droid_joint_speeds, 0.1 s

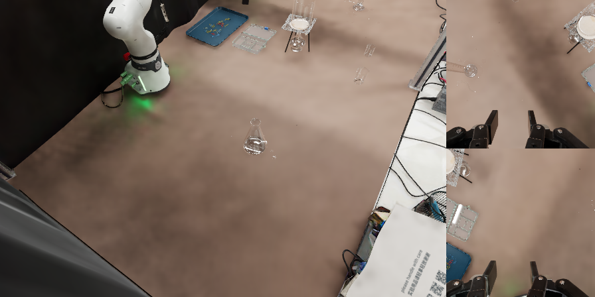R joints 21 -25 6 -128 6 101 -3, 356 -320 395, -8 3 -100, 44 -90 -6, 46. L joints -15 -36 -10 -142 -8 117 15, 376 345 389, 18 -10 -98, -57 -82 -2, 42. Camera 845 -1142 900, -36 44 -82, 83 55 -7

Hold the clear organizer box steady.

[0.36, -0.10, 0.29, -0.34, 0.13, 0.28, -0.12, 0.61, -0.53, 0.01, -0.13, -0.45, -0.37, 0.73, 0.32, 0.66]
